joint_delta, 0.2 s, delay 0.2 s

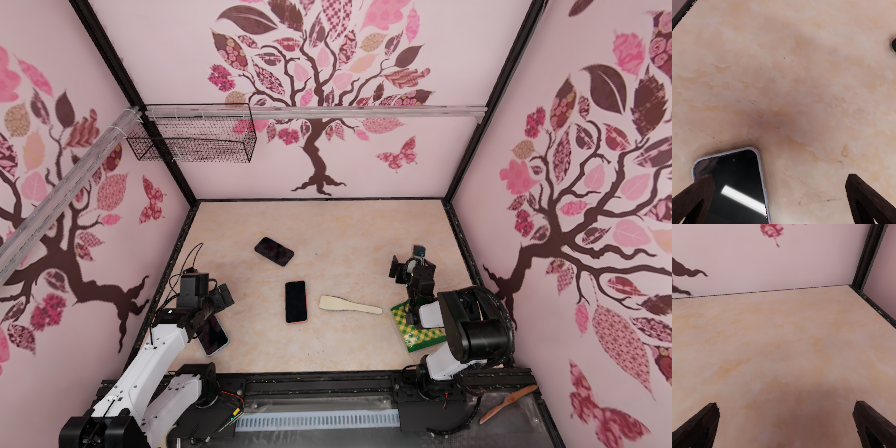R joints 3 90 15 56 8 5, 369 -311 87, 94 -9 -31, -11 -99 -3, 93. L joints 0 51 27 -31 -12 -25, 239 337 84, 55 20 -81, 44 -90 8, 93. Camera -127 -41 893, 64 -2 -77, -3 -100 0

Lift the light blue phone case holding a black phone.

L514476549289500427500
